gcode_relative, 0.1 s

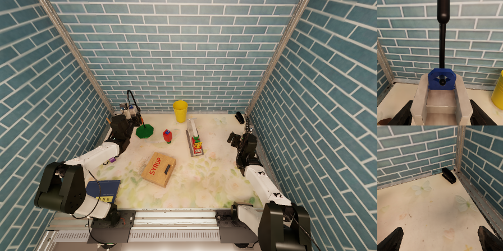R 377 -369 191, 90 -26 -36, -31 -95 -9, 96. L 493 263 259, 99 9 -13, 9 -100 1, 68. Camera -58 -60 801, 64 -1 -77, -1 -100 1

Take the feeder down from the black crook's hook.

T2 G91 G1 X-0.2 Y0.3 Z-0.1 A0.0 B0.0 C0.0 S67.6
